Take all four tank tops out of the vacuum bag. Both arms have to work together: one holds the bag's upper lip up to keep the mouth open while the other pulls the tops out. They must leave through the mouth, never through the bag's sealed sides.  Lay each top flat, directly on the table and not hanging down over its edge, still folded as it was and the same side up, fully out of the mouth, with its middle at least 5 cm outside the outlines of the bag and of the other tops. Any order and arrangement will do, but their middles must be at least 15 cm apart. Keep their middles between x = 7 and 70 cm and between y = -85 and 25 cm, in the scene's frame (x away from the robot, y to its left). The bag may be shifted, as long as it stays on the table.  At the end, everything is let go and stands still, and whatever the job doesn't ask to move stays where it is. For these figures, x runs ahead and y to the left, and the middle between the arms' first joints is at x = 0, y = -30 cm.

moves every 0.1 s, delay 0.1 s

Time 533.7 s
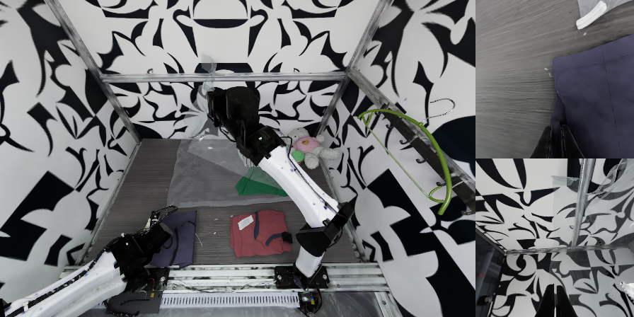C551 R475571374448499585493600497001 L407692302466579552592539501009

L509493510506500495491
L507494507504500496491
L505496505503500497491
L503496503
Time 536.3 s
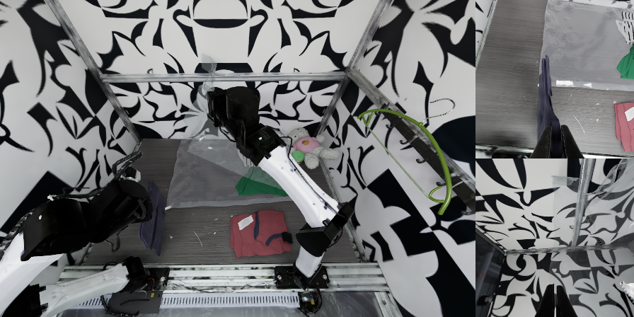C551 R475571374448499585493600497001 L429625309501579562599491510009

L560479492496500486491
L568490493497500486491
L571494495498498485491
L574494498500497484491
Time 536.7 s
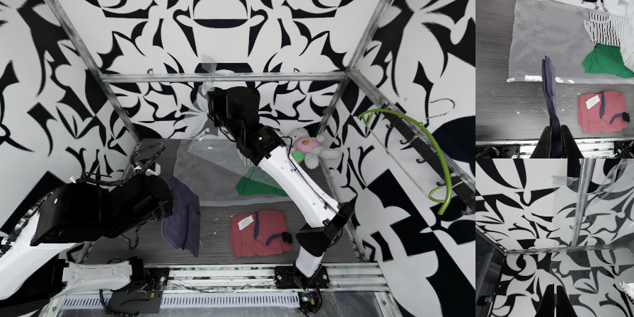C551 R475571374448499585493600497001 L451617307515580558597478505009

L576489500502498481491
L578492502503498481491
L578496503503499481491
L551522503503500489491
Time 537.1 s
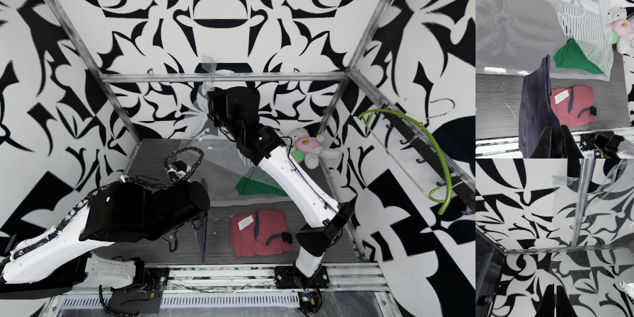C551 R475571374448499585493600497001 L476617306528578557593464504009

L524545503502501495491
L490562503502500502491
L473560502503500503491
L459549503503501504491
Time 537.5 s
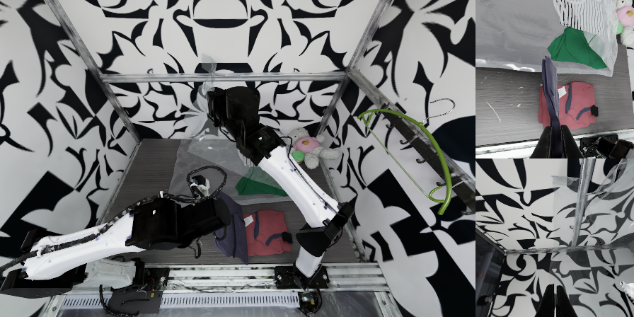C551 R475571374448499585493600497001 L481635305527579556594465504009

L451544505503501506491
L443542505503501510491
L439542503503502513491
L437544501502503516491
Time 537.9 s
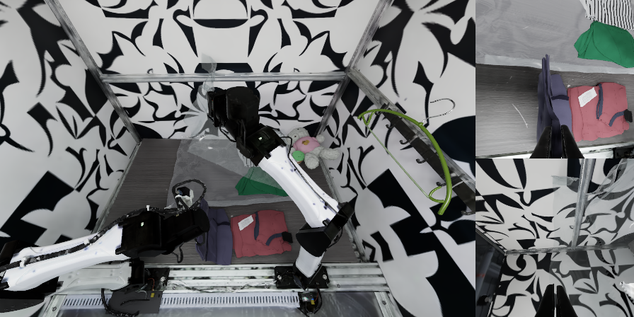C551 R475571374448499585493600497001 L464650305520580557596472505009

L436546501501503518491
L438548501501503521491
L440550500501503523491
L441551500501503525491
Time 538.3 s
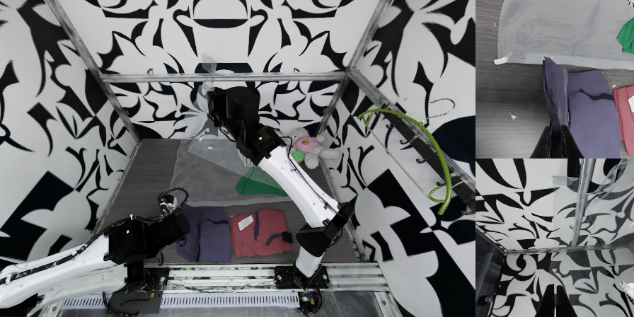C551 R475571374448499585493600497001 L444665305507583556599487506009

L439551501501503526491
L442546502501503524491
L446542503501503523491
L455532503501504521491
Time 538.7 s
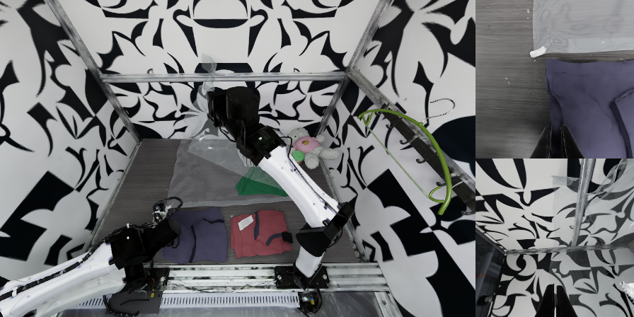C551 R475571374448499585493600497001 L425681304489583555599509507009

L461525503501505520491
L466519502501505519491
L467517502501505518491
L476512501500504514491
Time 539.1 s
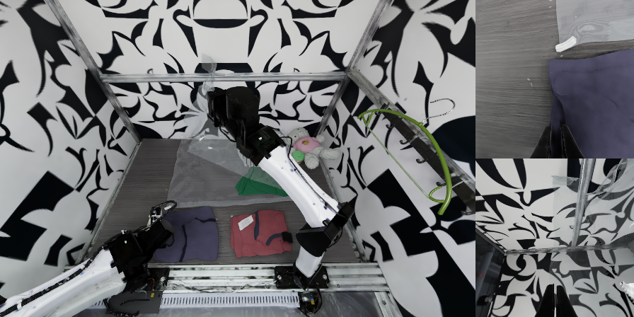C551 R475571374448499585493600497001 L414688305477580555597524506009

L484507500500503511491
L492504500500503507491
L493504499500502506491
L493505498500501505491
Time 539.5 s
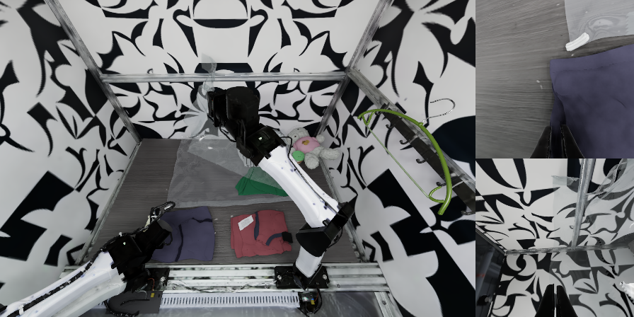C551 R475571374448499585493600497001 L411689305473578556595530504009

L493505498499501505491
L494504498499501504491
L496502499
L497502499
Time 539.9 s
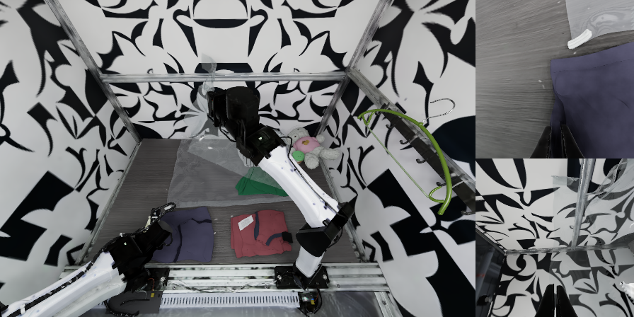C551 R475571374448499585493600497001 L410690305471578556594533503009

L498501499
hold
hold
hold
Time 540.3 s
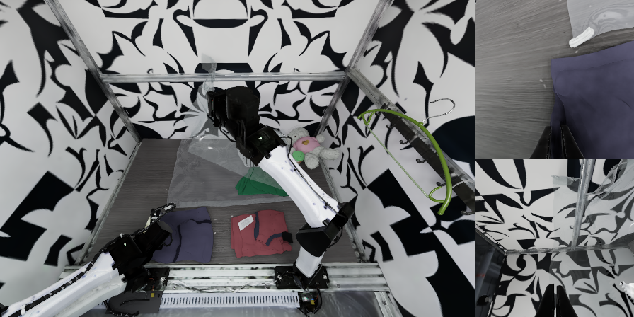C551 R475571374448499585493600497001 L410691305471577556594534502009

L497488503500499500525
L494475507500499500525
L494462524500502495520
L497454539499507490500
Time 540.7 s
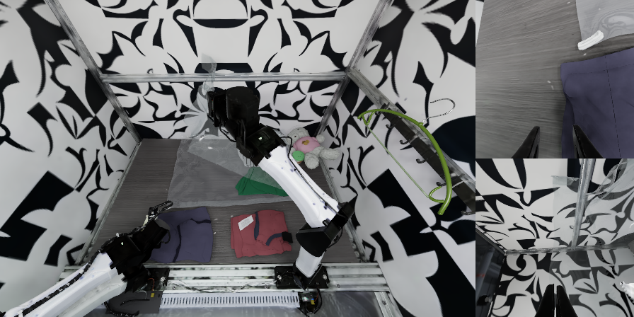C551 R475571374448499585493600497001 L407687306468577555594535506033

L505466558498514482500
L518478574499523475500
L534487585501530468500
L545485591505532463500
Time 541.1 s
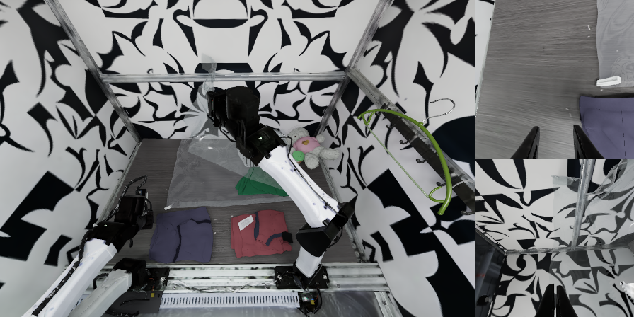C551 R475571374448499585493600497001 L400680320477585548597521508033

L562479589508531468500
L574477581509528475500
L584481564507525483500
L588488550503521487500
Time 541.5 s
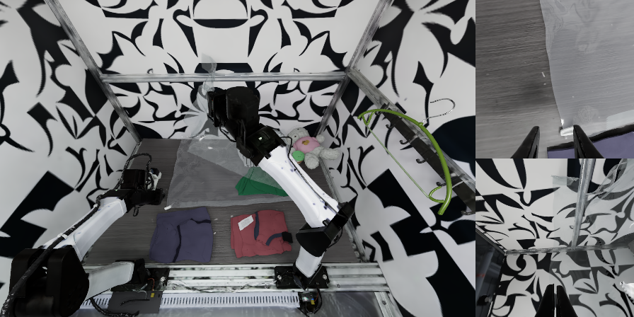C551 R475571374448499585493600497001 L413680344510588547599496485033

L587493541500517489500
L584495538499514490500
L583497536498512491500
L583497535497512491500
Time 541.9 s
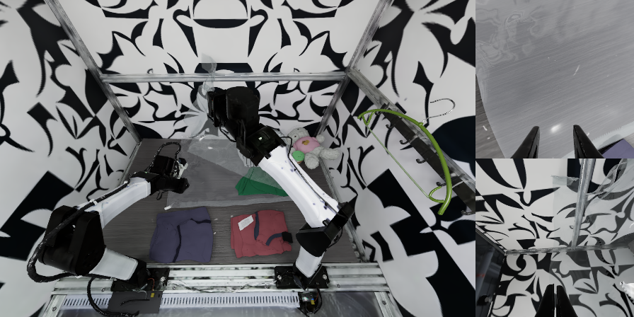C551 R475571374448499585493600497001 L438680357524588541593491465033

L583499533496512491500
L582501529494513492500
L582505523493513493500
L582507518491513493500
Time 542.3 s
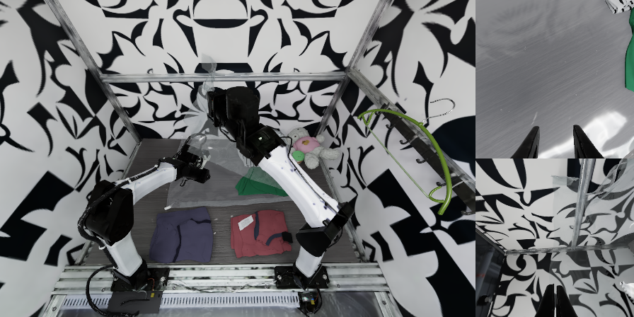C551 R475571374448499585493600497001 L462681370532588536588487454033

L579510511492512494500
L576512506493510495500
L572513501493509496500
L572514499494509496500
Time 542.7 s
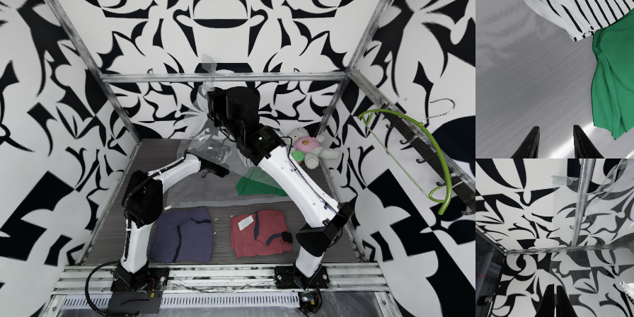C551 R475571374448499585493600497001 L486683377537588530582484444033

L560513498494507497500
L548513495494506498500
L528510492494504498500
L515508491494502498500
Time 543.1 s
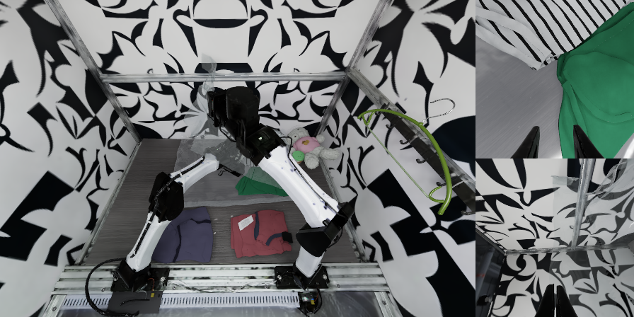C551 R475571374448499585493600497001 L504686379541587527577483438033

L507507491495501498500
L507505494496501497500
L508505495496501497500
L508505495496501497500
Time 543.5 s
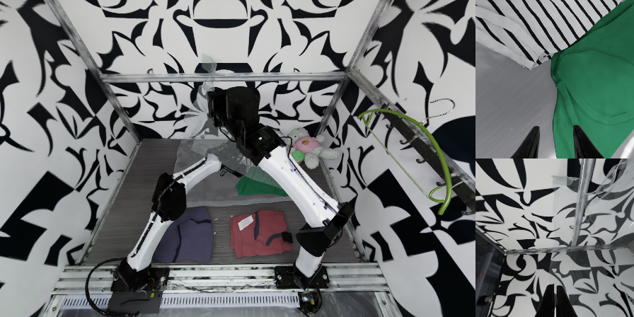C551 R475571374448499585493600497001 L505687378540588525577483438033

L508504495497501497500
L507503496498502498500
L505501498
L503500500
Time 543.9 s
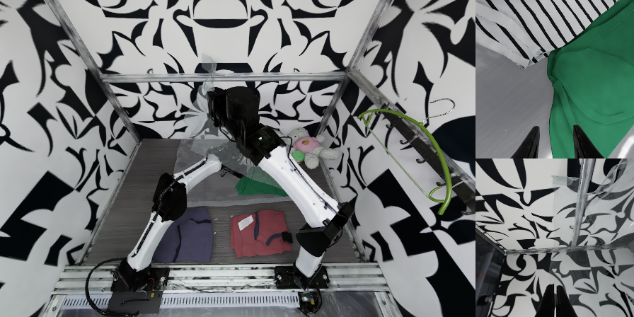C551 R475571374448499585493600497001 L506688378541588523576480439033

hold
hold
hold
hold
